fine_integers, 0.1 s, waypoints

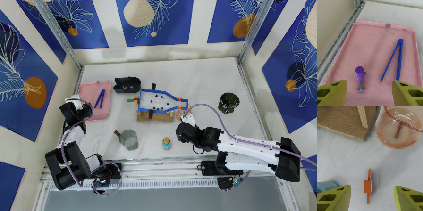R 169 -126 106, 59 23 -77, 28 -96 -7, 46. L 330 426 126, 85 21 -49, 25 -97 2, 47. Camera -177 -33 935, 52 4 -86, -1 -100 -5
16905,-12641,10597,-27912,-3644,-9844,4584,33019,42584,12606,-25959,-3403,-15322,4673

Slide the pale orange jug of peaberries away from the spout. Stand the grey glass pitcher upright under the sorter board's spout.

18676,-16051,12037,-27006,-6276,-10268,4566,28223,37696,10259,-29169,-5601,-10194,4808
